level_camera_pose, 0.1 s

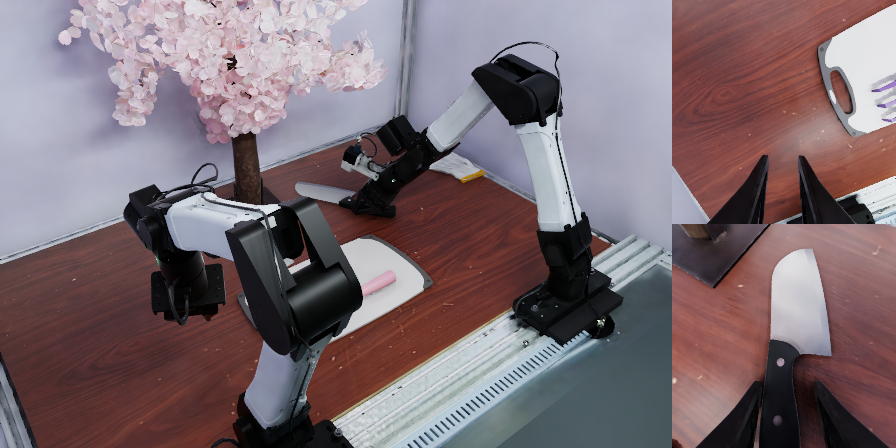R 61 774 1159, -59 76 27, 43 1 90, 52. L -217 668 690, -5 95 32, 98 -1 19, 31. Camera 788, 0 58 81, 100 0 0
R515694540441576527543501590052 L446667423495595532598499519031

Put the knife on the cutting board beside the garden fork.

R514694540440575527542501591052 L446667423495595532598499519032
